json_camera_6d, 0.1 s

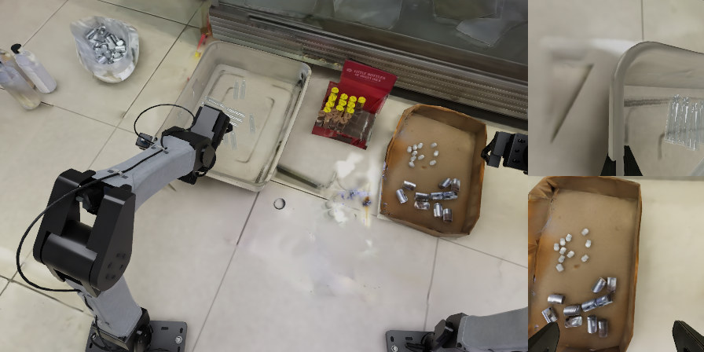R 510 -36 706, 7 0 100, 96 25 -6, 90. L -206 -39 829, -45 -2 90, 32 -94 14, 6. Camera 800, 1 -45 -90
{"right": {"position": [0.510, -0.036, 0.706], "rotation": [0.254, -0.967, -0.019, 0.965, 0.255, -0.064], "gripper": 0.090}, "left": {"position": [-0.206, -0.039, 0.829], "rotation": [-0.837, -0.349, -0.422, 0.319, -0.937, 0.143], "gripper": 0.006}}

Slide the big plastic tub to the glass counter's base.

{"right": {"position": [0.510, -0.036, 0.706], "rotation": [0.254, -0.967, -0.018, 0.965, 0.255, -0.063], "gripper": 0.092}, "left": {"position": [-0.202, -0.041, 0.829], "rotation": [-0.848, -0.343, -0.404, 0.319, -0.939, 0.128], "gripper": 0.000}}
